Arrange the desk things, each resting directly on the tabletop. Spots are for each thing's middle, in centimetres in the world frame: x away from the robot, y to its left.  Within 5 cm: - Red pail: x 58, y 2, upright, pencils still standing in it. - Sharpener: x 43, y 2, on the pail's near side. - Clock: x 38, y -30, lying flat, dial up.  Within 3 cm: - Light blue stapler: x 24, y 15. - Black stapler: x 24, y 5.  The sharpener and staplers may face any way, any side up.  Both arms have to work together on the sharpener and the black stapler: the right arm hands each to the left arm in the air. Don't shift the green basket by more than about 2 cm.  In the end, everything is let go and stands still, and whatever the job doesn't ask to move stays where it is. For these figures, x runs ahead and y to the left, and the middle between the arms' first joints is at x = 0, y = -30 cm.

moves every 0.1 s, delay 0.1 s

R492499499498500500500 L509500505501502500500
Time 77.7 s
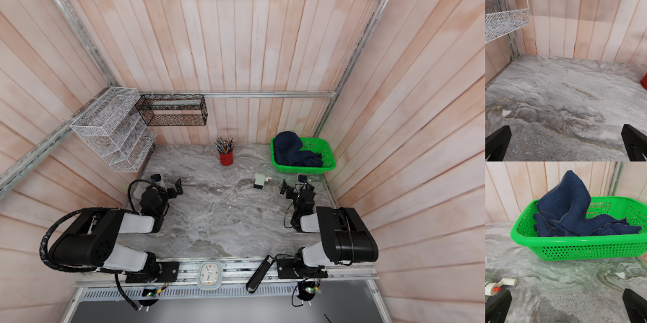C552 R568674355511526596599501488108 L405673355493525597600496509107

R485498498495501501500 L517499510501504500500
R474496497492501501500 L529497517502507500500
R469494497490503502500 L536490524505508500500
R468498495486505502500 L538488527506508501500
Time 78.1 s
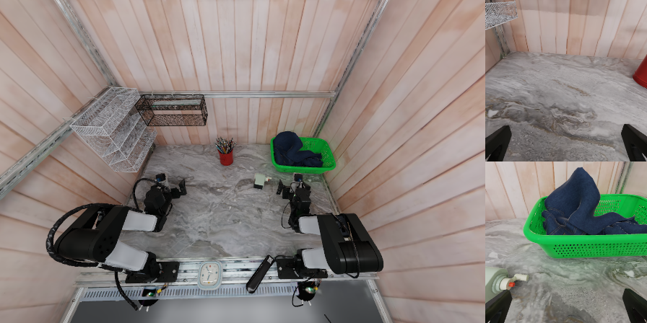C552 R561672355508530595600501491108 L411675357499527596600496502107

R481506494486506501500 L527489521506505500500
R483511491484508500500 L526489520506505500500
R481514490483508500500 L529488522507506501500
R471509490483507501500 L537487526507508501500
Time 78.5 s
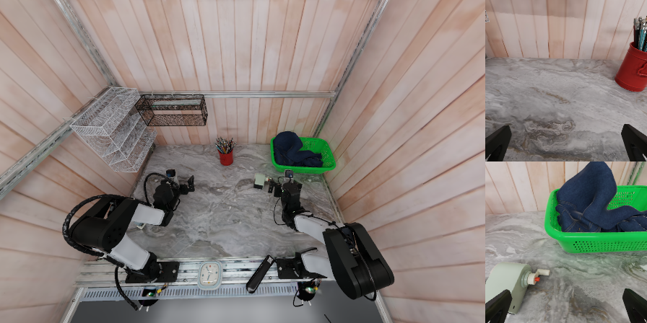C552 R551672354508540591600502490108 L421675363507525597600496494107

R479504492488506501500 L530487522507506501500
R482507491487508500500 L530488521507506500500
R480513490485508499500 L532489521506507501500
R471513491484507500500 L538490525506508501500
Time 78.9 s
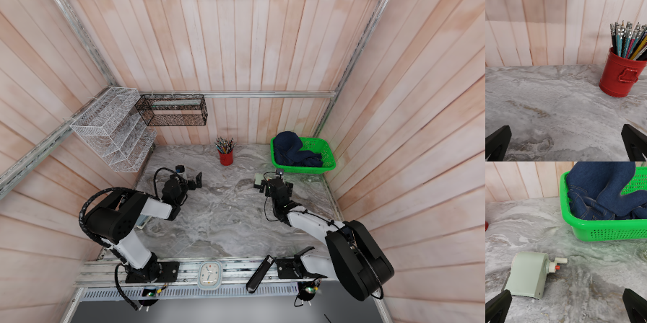C552 R540672353509551585599502488108 L432674370515522597599497485107

R479511491487506500500 L532489520506507501500
R484512490487507499500 L532492519505507501500
R484514489487507499500 L534495520504508501500
R476514491487506499500 L541494523504510501500
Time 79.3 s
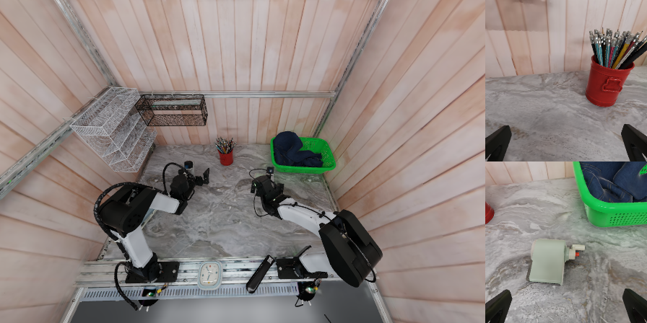C552 R530675352510562578599502486108 L442672376522518596598498479107

R482511492490505499500 L535495519504509501500
R491508492492505498500 L533498516503509501500
R499506493494505498500 L529501514502508502500
R499504495495504497500 L529501515501508501500
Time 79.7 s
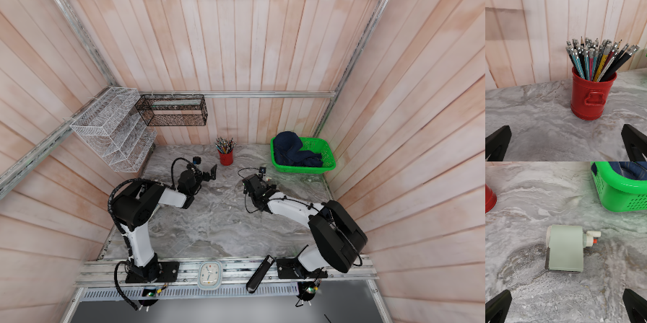C552 R523678350510569571599502484108 L452670382529513595596499471107

R498503496497503497500 L527499512501507501500
R498502497497503497500 L523500510501506501500
R499501497498503498500 L520502508501505502500
R501499499499503498500 L517503507500505502500
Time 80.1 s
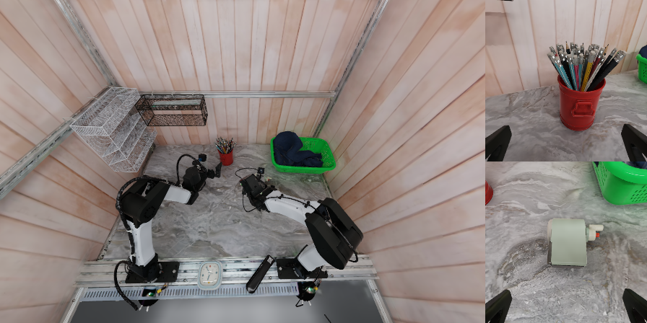C552 R521679350512572568598501482108 L458669386535512593594499465107

R503499499500502497500 L515503506500504502500
R503499499500502497500 L514501506500504501500
R502499499500501497500 L515501506501504501500
R502499499500501497500 L515502506501504501500
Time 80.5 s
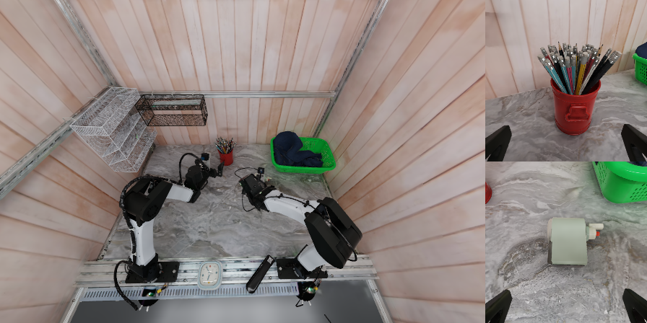C552 R521679349512572568598501481108 L461670387537512592593500463107

R502499499500501497500 L513502504500504501500
R502499499500501497500 L510502503500503501500
R502499499500501497500 L508501502
R502499500 L507501502
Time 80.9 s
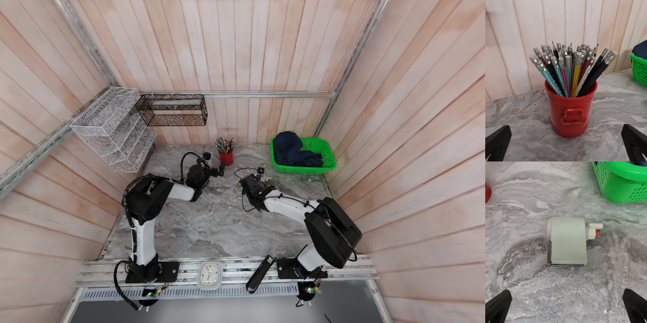C552 R521679349513572568598501481108 L463670388539512591592500461107

R502499500 L507501501
R502499500 L506501502
L506501502
L506501502
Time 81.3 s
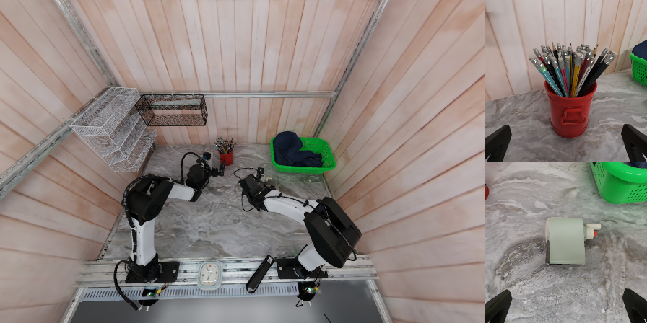C552 R521679349514572568598499481107 L463670388539512591592500461107

L506501502
L506501502
L506501501
L504501500
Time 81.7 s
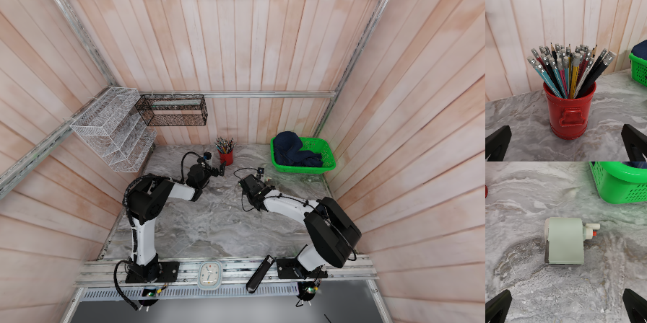C552 R522679349515572568598499480107 L464670389539512591592501460107

L502501500
hold
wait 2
R500505505 L503502507502500499500
R501510509 L506505514503500499500
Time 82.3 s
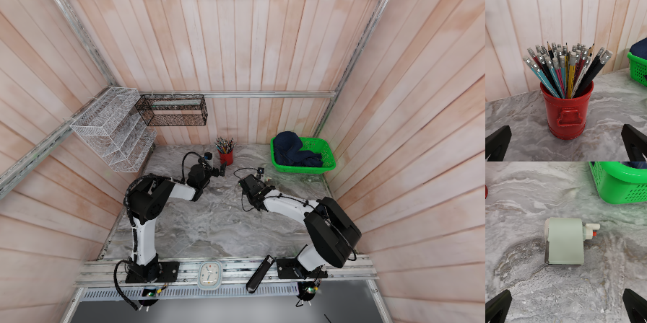C552 R522679349515572568598499480107 L465670389540512591591501460107

R502520518500501500500 L512508525506500498500
R502527526 L515508532508500497500
R502523525 L513502527508500496500
R501520526502499503500 L511497524507500497500
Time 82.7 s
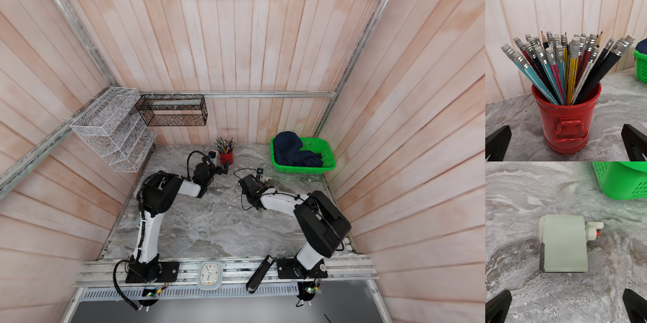C552 R522685352517573566598496479107 L468676396540510591591502460107

R498516526503498504500 L509493520506500497500
R498516527503498504500 L509491520505500497500
R498513520502498503500 L506496513503500498500
R497508515502497503500 L505501511
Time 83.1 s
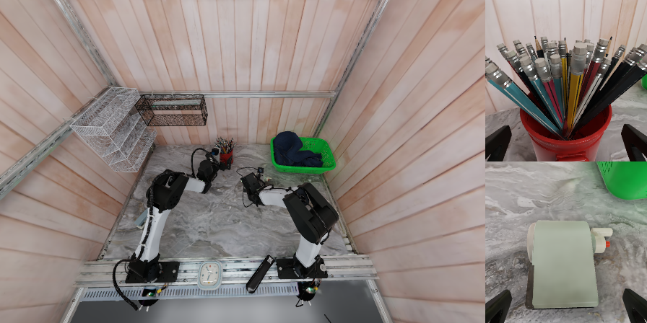C552 R524693359518573566597496477107 L472675405540503591591502460107

R496504512502497503500 L505505510
R497504512501498503500 L505506511
R499505510 L505506510
R499506508 L504506508
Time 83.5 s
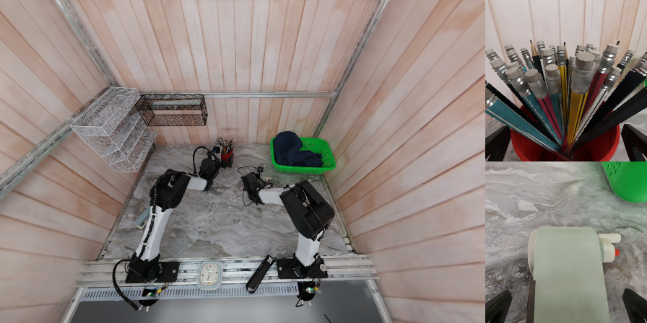C552 R524694362517572567597498477107 L474675408540502592592502460107

R500506506 L503505506
R499505505 L503506506
R499503505 L503506507
R499503504 L503505507
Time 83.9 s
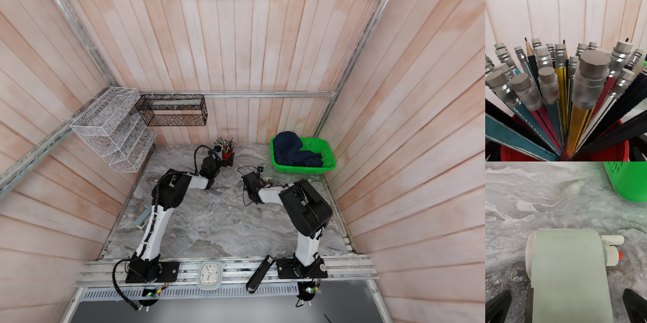C552 R524695362517572567597498477107 L475676411540502592592502460107

R499503504 L502505504
R500503504 L501504501
R500503503 L500504500
R500503503 L500503500
